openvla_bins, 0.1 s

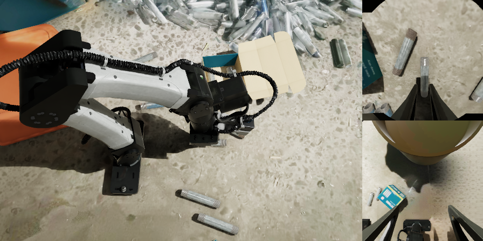R 124 437 286, 44 38 81, -2 91 -42, 94. L 70 41 753, 20 41 89, -4 91 -41, 24. Camera 750, 0 -42 -91

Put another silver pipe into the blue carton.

128 128 128 128 128 128 255 128 128 128 128 128 128 64
